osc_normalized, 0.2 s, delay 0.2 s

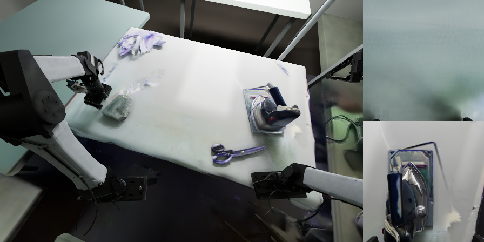R 270 -390 300, 47 -2 -88, -6 -100 -1, 81. L 388 446 15, 5 29 -96, 97 -25 -3, 70. Camera 38 78 562, 39 -3 -92, -4 -100 2

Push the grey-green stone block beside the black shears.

[-0.002, -0.223, -0.229, 0.020, -0.151, 0.064, -0.69, -0.032, -0.111, 0.003, -0.014, 0.006, -0.003, -0.49]
